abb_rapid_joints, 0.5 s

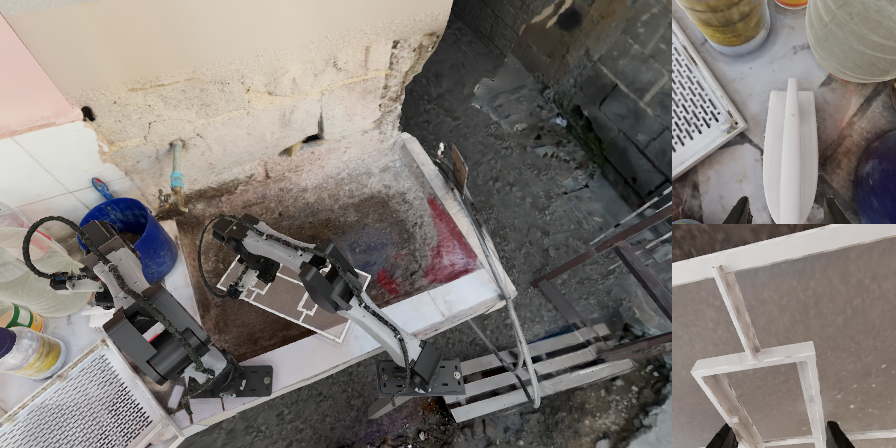R joints 55 151 135 -76 3 -87, 286 172 4, 1 -6 -100, 60 80 -4, 51. L joints 44 85 60 -45 -29 -51, 175 511 138, -11 56 -82, 98 18 -1, 43. Camera -137 -9 965, 52 -2 -85, -3 -100 1
T_ROB_R: MoveAbsJ [55.4,151.4,135.0,-76.2,2.7,-87.3], vmax, fine, tool0;
T_ROB_R: g_MoveTo 51.3;
T_ROB_L: MoveAbsJ [43.9,85.0,60.2,-44.8,-28.6,-50.6], vmax, fine, tool0;
T_ROB_L: g_MoveTo 43.0;

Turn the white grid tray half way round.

T_ROB_R: MoveAbsJ [55.1,148.5,135.6,-78.2,4.7,-86.2], vmax, fine, tool0;
T_ROB_R: g_MoveTo 48.2;
T_ROB_L: g_MoveTo 44.1;
